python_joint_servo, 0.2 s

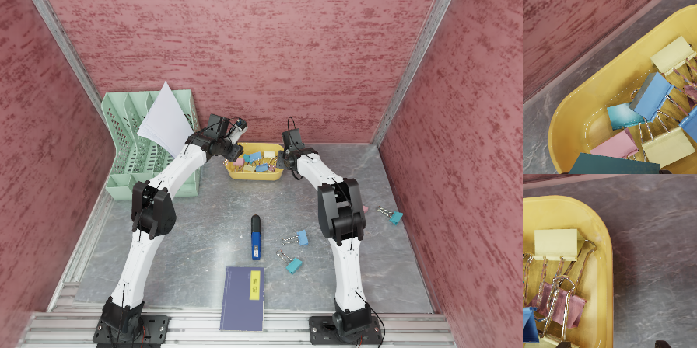R joints 14 130 105 -27 3 19, 569 -162 85, 61 10 -78, -4 -99 -15, 49. L joints -23 144 138 -39 5 17, 595 35 132, 61 -34 -71, -61 -77 -15, 50. Camera -117 -64 886, 61 0 -79, 0 -100 0
right.servo_j([0.249, 2.263, 1.839, -0.475, 0.053, 0.337])
right.gripper.move(0.049)
left.servo_j([-0.401, 2.519, 2.411, -0.685, 0.081, 0.297])
left.gripper.move(0.050)

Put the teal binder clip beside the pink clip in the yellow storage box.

right.servo_j([0.248, 2.264, 1.859, -0.456, 0.052, 0.348])
right.gripper.move(0.048)
left.servo_j([-0.411, 2.614, 2.448, -0.536, 0.090, 0.244])
left.gripper.move(0.033)
